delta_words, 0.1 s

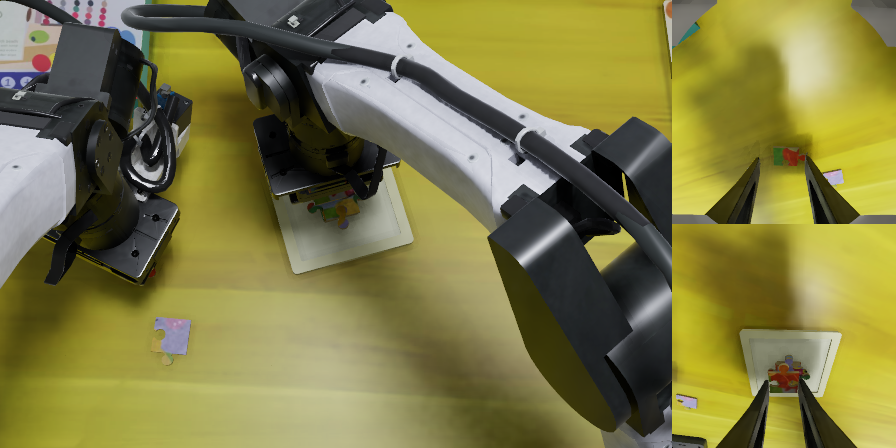R -20 812 299, -1 100 1, 96 1 28, 28. L -190 828 248, 0 100 2, 90 1 -44, 45. Camera 853, -1 95 31, 100 2 0

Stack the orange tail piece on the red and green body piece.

R right 6 down 12 near 6 tipnear 2 tipright 1 close 5 L left 2 down 12 near 11 tipnear 2 cw 1 open 1
